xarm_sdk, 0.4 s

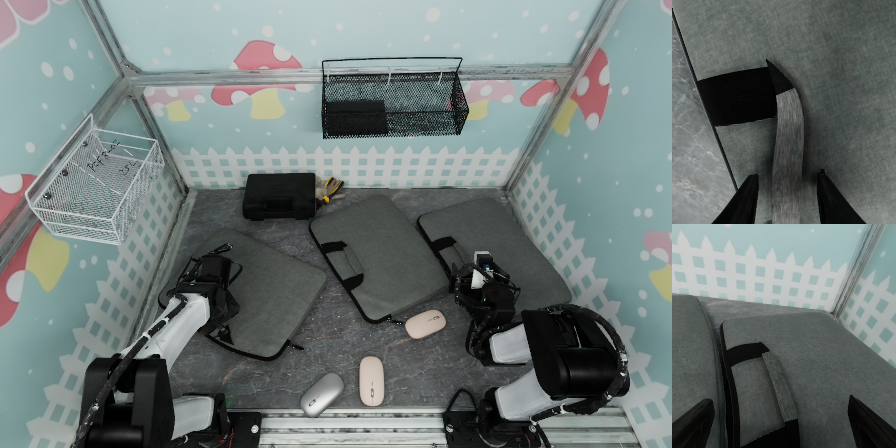R 357 -328 102, 97 -11 -19, -9 -98 15, 92. L 246 341 49, 26 24 -94, 67 -75 -1, 42. Camera -124 36 886, 63 0 -78, 0 -100 0
right.set_servo_cartesian([357.2, -328.2, 102.1, 140.9, -75.8, 33.2])
right.set_gripper_position(850)
left.set_servo_cartesian([246.4, 340.6, 48.9, -179.5, -20.6, 41.6])
left.set_gripper_position(388)

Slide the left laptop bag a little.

left.set_servo_cartesian([245.3, 339.5, 38.6, -179.0, -20.8, 40.9])
left.set_gripper_position(307)
